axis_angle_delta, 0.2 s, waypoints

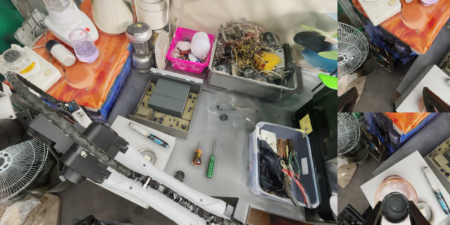R 242 221 242, 43 35 -83, 64 -77 1, 39. L 257 388 293, 59 30 -75, 46 -89 0, 92. Camera 84 9 699, 50 4 -86, 9 -100 1

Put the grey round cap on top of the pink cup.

right position: 0.1 0.1 -1.5; rotation: -0.75 0.66 -0.03 2.6; gripper: 0.0
left rotation: -0.75 0.61 -0.26 0.1; gripper: 9.3
